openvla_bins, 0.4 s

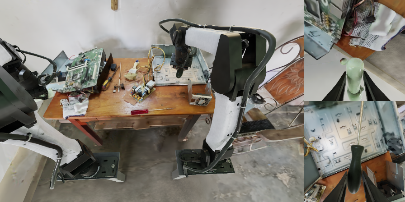R 158 -178 680, 20 23 95, 95 18 -24, 31. L -477 -30 544, -22 42 88, 55 80 -24, 35. Camera 560, 2 -58 -81

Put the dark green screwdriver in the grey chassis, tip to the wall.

163 120 143 117 127 111 0 128 128 128 128 128 128 0
